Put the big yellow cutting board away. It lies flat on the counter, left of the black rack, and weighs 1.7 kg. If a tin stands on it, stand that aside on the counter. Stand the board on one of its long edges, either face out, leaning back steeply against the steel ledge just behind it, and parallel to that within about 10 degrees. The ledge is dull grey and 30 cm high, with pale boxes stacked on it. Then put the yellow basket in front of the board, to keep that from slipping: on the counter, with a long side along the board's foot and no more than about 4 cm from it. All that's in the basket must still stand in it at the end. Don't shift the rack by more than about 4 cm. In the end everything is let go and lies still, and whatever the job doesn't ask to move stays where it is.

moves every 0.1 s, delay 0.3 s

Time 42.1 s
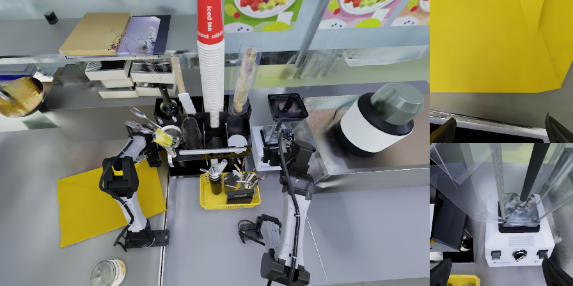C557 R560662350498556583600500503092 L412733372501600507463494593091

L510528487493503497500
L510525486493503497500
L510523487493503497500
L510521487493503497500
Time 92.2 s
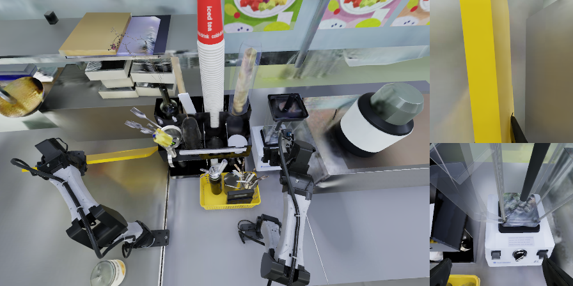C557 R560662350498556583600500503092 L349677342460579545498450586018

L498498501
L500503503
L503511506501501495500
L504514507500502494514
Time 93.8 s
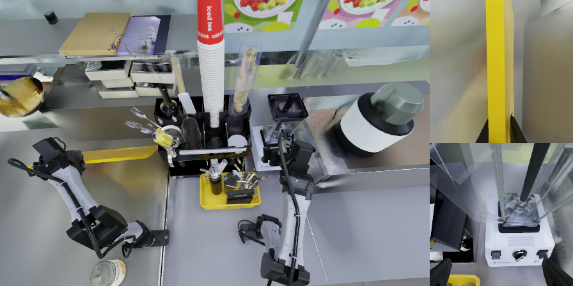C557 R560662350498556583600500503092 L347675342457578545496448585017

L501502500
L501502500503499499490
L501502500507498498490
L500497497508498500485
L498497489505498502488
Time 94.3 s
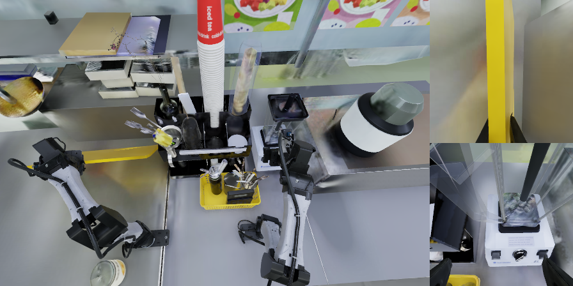C557 R560662350498556583600500503092 L347675342457578546496448585016

L495483482505496507488
L492470476504495511488
L493459469504494514490
L493449460503493517490
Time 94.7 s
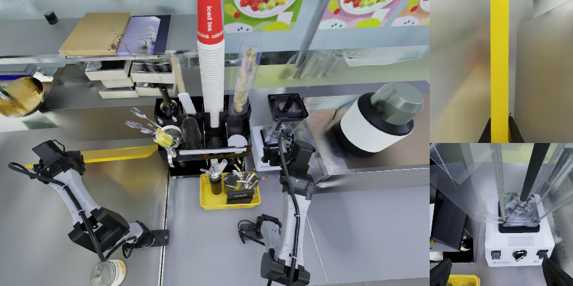C557 R560662350498556583600500503092 L347675343457574552494440580013

L495449458502493517490
L494453460501494517490
L495466474501496513490
L497476484500499510490
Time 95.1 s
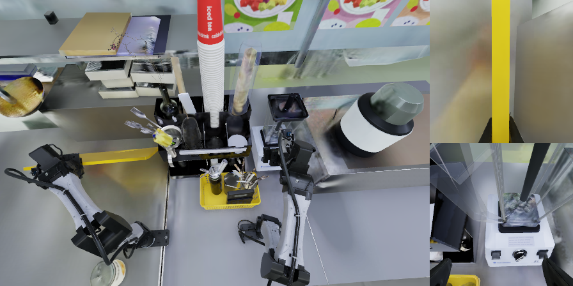C557 R560662350498556583600500503092 L348673338457573553494440579013

L497478487500499509490
L499483489500500507490
L501488491499501506490
L503492493499501504490
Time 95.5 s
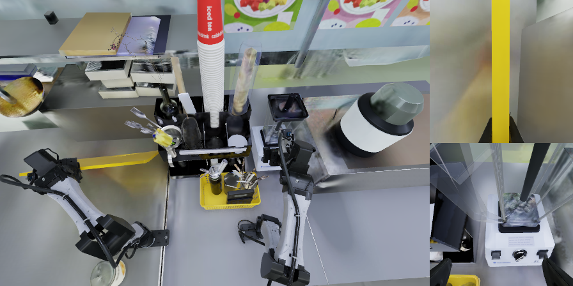C557 R560662350498556583600500503092 L348672333456574551493441580013

L504495494499502503490
L503496494498502502490
L504499495498502502490
L505501497498502501490
L506503498498503500490
L507505500498503499490
L507506500498503499490
L507506500498503499490
L507506500498503499490
L507506500498503499490
L507506500498503499490
L506506500498503499490
L506505501498503499490
L505505501498503499490
L504505501498503499490
L504504501498503499490
L503504501498503500490
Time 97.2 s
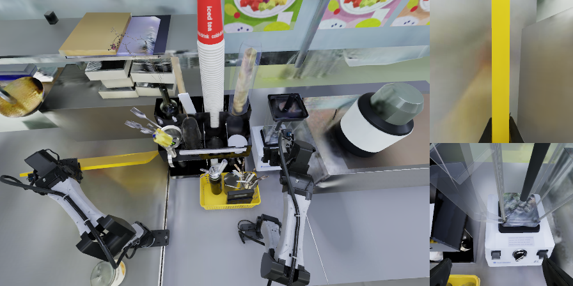C557 R560662350498556583600500503092 L349673333456574551493441580013

L502503501498503500490
L502503501498502500490
L501503501
L501503500
L500502500
L499502499
L499502499
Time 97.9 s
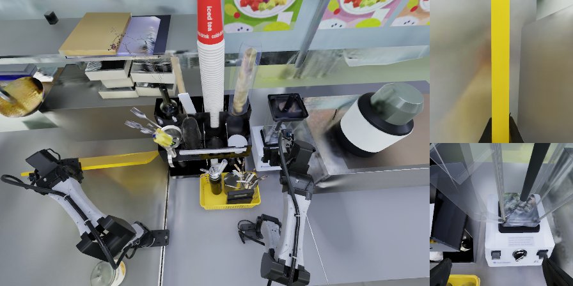C557 R560662350498556583600500503092 L350673334457574551494441580013

L499502499
L499502499
L499502499
L499502500
L499502500
hold
L499499503497500500490
L499498506495500499490
L498494513492499498490
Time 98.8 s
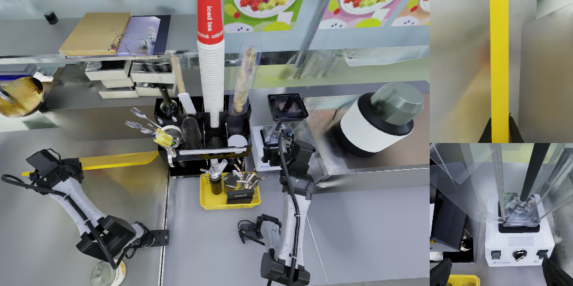C557 R560662350498556583600500503092 L350673334457575551495441581013

L498492518490499498490
L497490523488498498490
L497490525488498498490
L496492525488498498490
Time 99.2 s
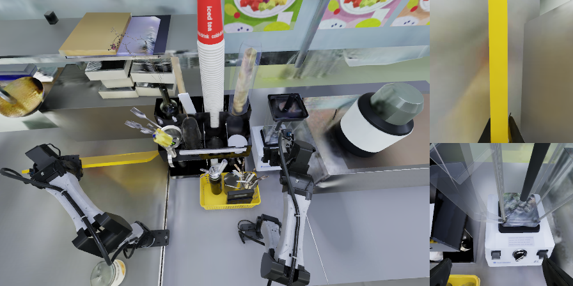C557 R560662350498556583600500503092 L350671337459579546495448585014

L496494524489498498490
L496497522490498498490
L497498520490498499490
L497500518491498499490
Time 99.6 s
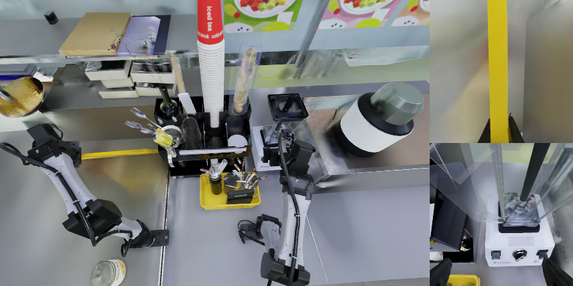C557 R560662350498556583600500503092 L350666346461584538495457590014

L497501517492498499490
L496500520498497501514
L495498523504496504508
L492497528509494504513
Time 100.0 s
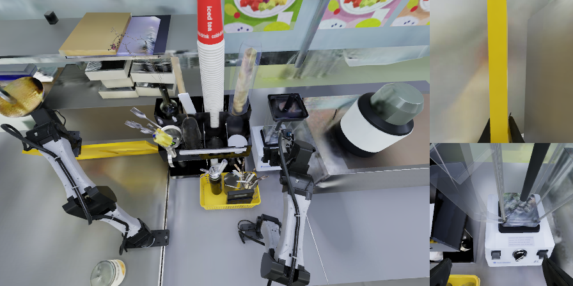C557 R560662350498556583600500503092 L349663353461587529496467594014

L483488529518487504505
L481487522517484502500
L480486518518483501505
L479486517518482501505
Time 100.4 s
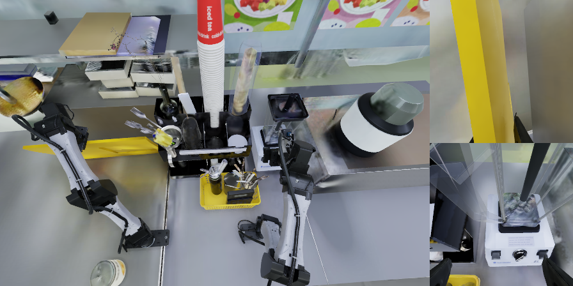C557 R560662350498556583600500503092 L352665359463588529507471596027

L479484516518482501500
L479486513517481500500
L480487509515480500500
L479485509516480500500
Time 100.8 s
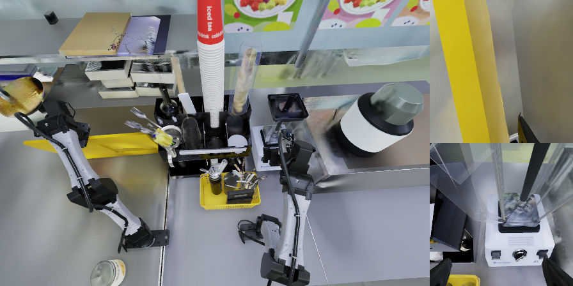C557 R560662350498556583600500503092 L352664366463585537511465593033

L479486509516480500500
L478485511517480500500
L479486509516480499500
L479488504514480499500
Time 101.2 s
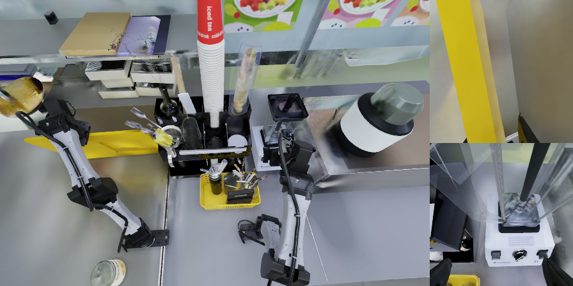C557 R560662350498556583600500503092 L352664368463584539511462592034

L480488501513479498500
L480488501512480499500
L480488500512480499500
L479487500512480499500
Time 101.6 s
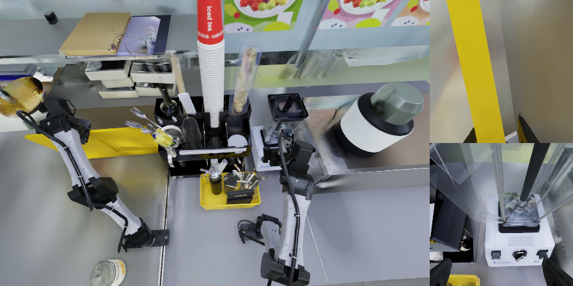C557 R560662350498556583600500503092 L351663370463583542512459591034

L481488499512480499500
L486489497510482498500
L489491494508484498500
L491494492505487497500
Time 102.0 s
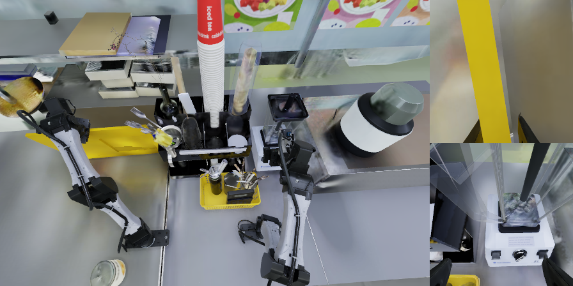C557 R560662350498556583600499503092 L350663372462581544509456589034

L493494493505489498500
L496495496504492498500
L500497498503495498500
L501498499502497499500
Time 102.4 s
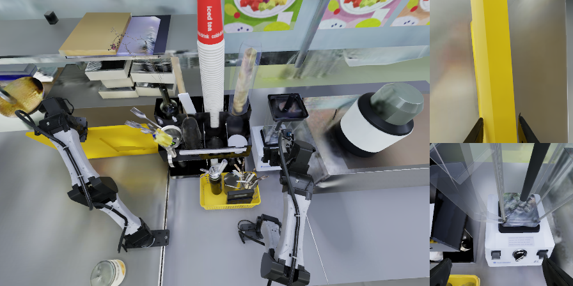C557 R560662350498556583600499503092 L348661372458579544501452588034

L501498499
L501498499
L501498499
L501498500
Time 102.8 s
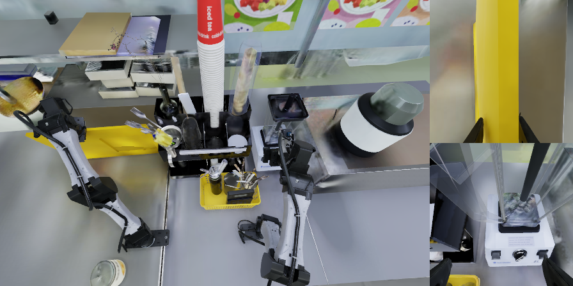C557 R560662350498556583600499503092 L347661371457579543495450587034

L501498500
L501498500
L501498500
L501498500
L501498500
L500501508502501500514
L499503517505500501514
L497507524506500500513
L497513527505500499506
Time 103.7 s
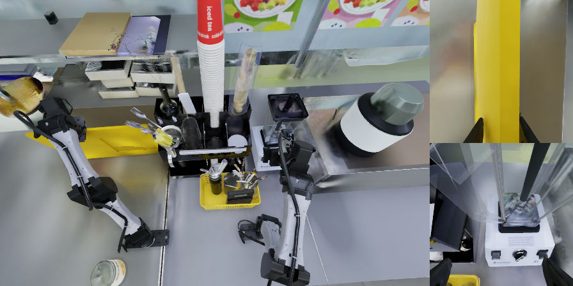C557 R560662350498556583600499503092 L347661371457579543495450586037

L500517529504500497508
L501519537506501497505
L504520541507502497505
L507520541507502496500
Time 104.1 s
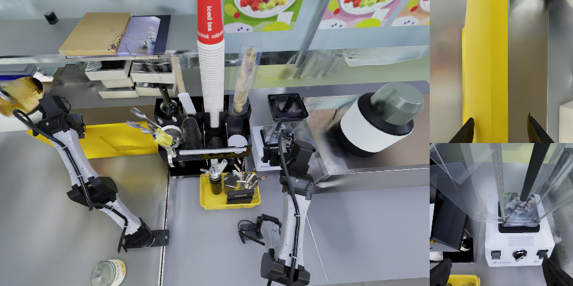C557 R560662350498556583600499503092 L343657377452572551496440580056

L509523538505502495505
L509527537504502494500
L507530538503502495512
L507531538503502495510
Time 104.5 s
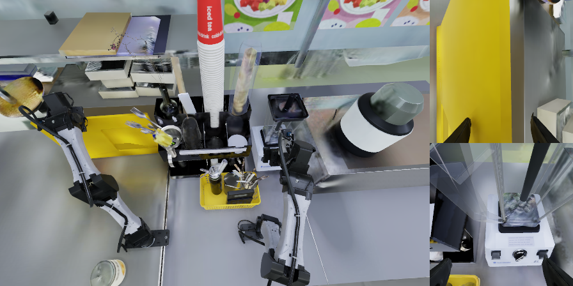C557 R560662350498556583600499503092 L343655388450563560497430571062

L506536538501502495520
L505540537501502495515
L506538537501502496511
L508536534501502496500
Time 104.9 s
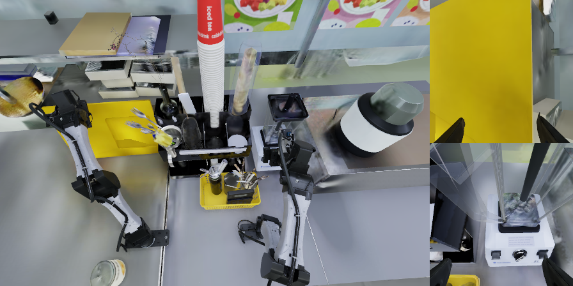C557 R560662350498556583600499503092 L343657396450558564497425566077

L510536530500503496500
L510534527499502496500
L510534521497502495500
L509533519497502495500
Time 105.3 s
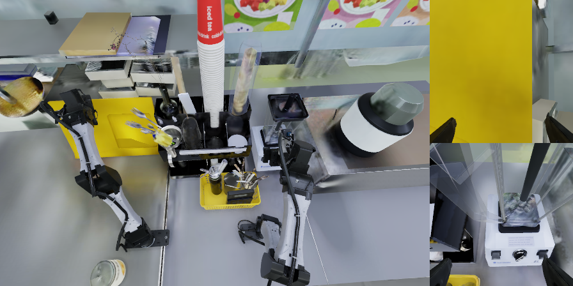C557 R560662350498556583600499503092 L343660406451553569498420560092

L507525515498502496500
L507519512498502497500
L507514511500502498500
L507510510503502498500
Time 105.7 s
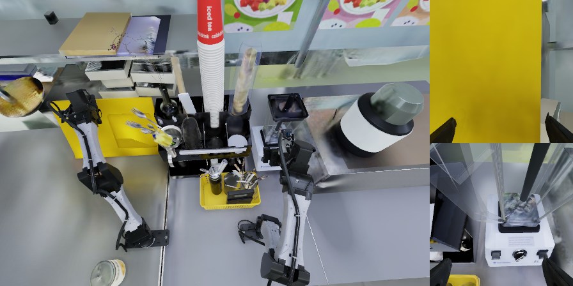C557 R560662350498556583600499503092 L344663410452552570497419559092

L508507508505502498500
L511504502506502497500
L512490497510502498500
L512481494513503498500
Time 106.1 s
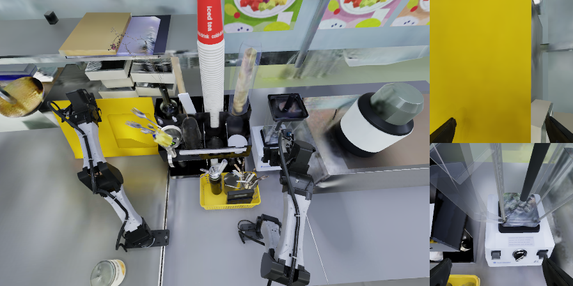C557 R560662350498556583600499503092 L343663413451548572498416554092

L513483487509503498500
L513491481504503497500
L511499470499503496500
L508501465496502497500
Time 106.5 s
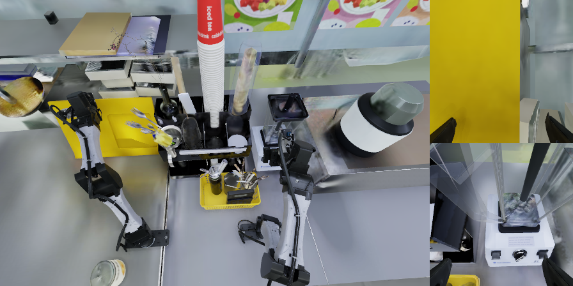C557 R560662350498556583600499503092 L345656412450536579499409541092

L506502468496502497500
L507506472494503498500
L507513477492503497500
L506517480492503497500
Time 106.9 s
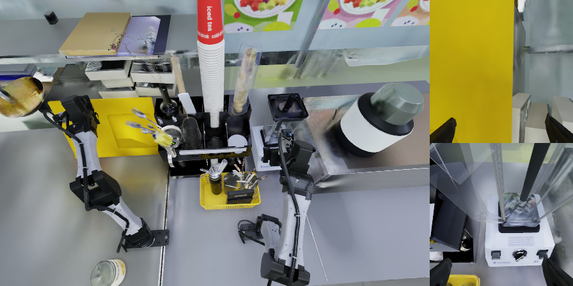C557 R560662350498556583600499503092 L346653403450537579497409541092

L506516484493503498500
L506514486493503498500
L506513488494504498500
L505513489494503499500
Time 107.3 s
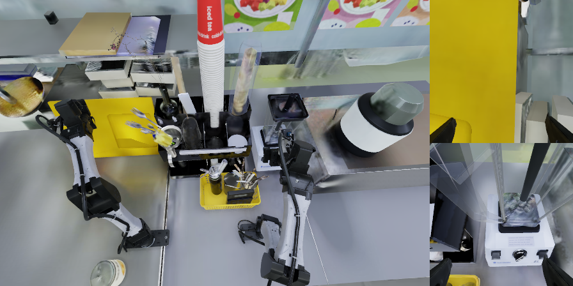C557 R560662350498556583600499503092 L346653395451540577496410544092

L505513489494503498500
L506514489494503498500
L505513490495503498500
L505513493495503498500
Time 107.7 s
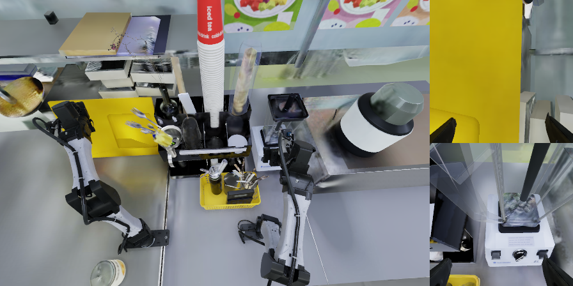C557 R560662350498556583600499503092 L346653391451543576496412547092

L505513496496503498500
L505513498496503498500
L505513498496503498500
L504513498496503498500
